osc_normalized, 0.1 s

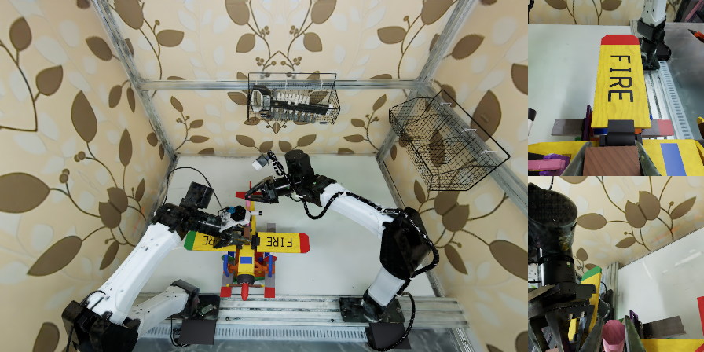R 269 99 300, -18 96 -20, 80 2 -60, 15. L 154 100 257, -4 -86 -52, -100 2 5, 32. Camera -124 31 871, 64 3 -77, 2 -100 -2

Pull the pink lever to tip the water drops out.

[-0.010, -0.001, 0.007, 0.002, -0.060, 0.000, 1.00, 0.000, 0.000, 0.000, 0.000, 0.000, 0.000, 1.00]
